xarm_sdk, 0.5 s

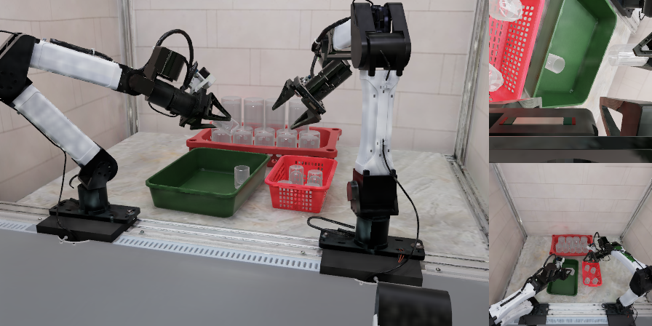R 296 -81 207, -6 73 -68, -28 64 71, 70. L 215 65 206, 51 -73 -45, 49 68 -55, 40. Camera -870 -264 489, 92 23 -33, 24 -97 0
right.set_servo_cartesian([295.6, -81.4, 206.7, 133.8, 9.6, -166.5])
right.set_gripper_position(644)
left.set_servo_cartesian([215.3, 64.8, 205.8, -129.4, 44.6, -175.4])
left.set_gripper_position(366)

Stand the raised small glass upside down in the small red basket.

right.set_servo_cartesian([276.5, -62.6, 258.0, 109.5, -2.9, -178.2])
left.set_servo_cartesian([240.0, 39.6, 274.7, -89.4, 55.5, -156.3])
left.set_gripper_position(267)
